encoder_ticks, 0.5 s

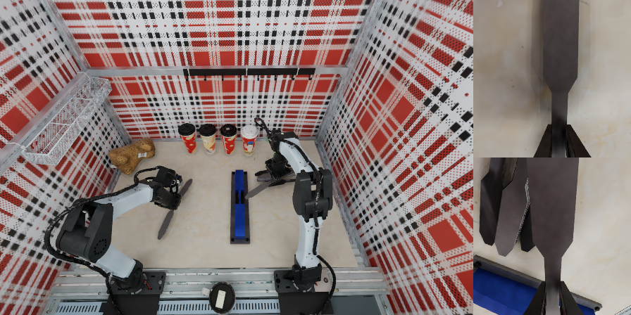R joints 9 118 105 -78 0 68, 389 -243 115, -2 1 -100, -86 -52 1, 14. L joints -16 92 51 -33 0 2, 308 216 36, 26 -8 -96, -30 -95 0, 13. Camera -131 -67 883, 64 0 -76, -1 -100 -1
2146,3393,3244,1165,2044,2818,14,1871,3096,2628,1675,2052,2066,13

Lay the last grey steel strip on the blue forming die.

2104,3419,3285,1149,2048,2899,0,1815,3071,2724,1559,2006,1899,0
